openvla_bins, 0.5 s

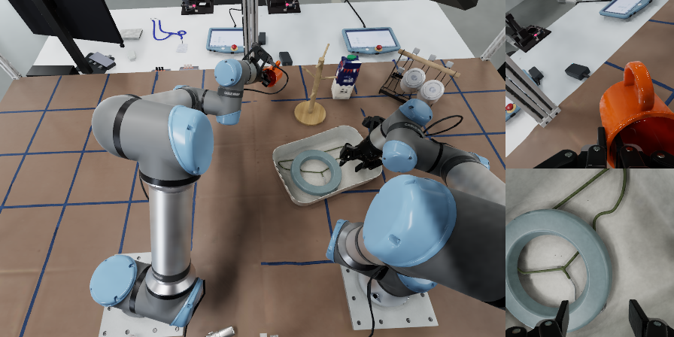R 340 -9 967, -26 44 86, 94 33 11, 58. L 40 -374 1065, 37 -32 87, 71 70 -4, 9. Camera 940, -2 -51 -86

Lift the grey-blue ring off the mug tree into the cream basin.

128 128 128 128 128 128 171 154 129 123 135 123 113 1
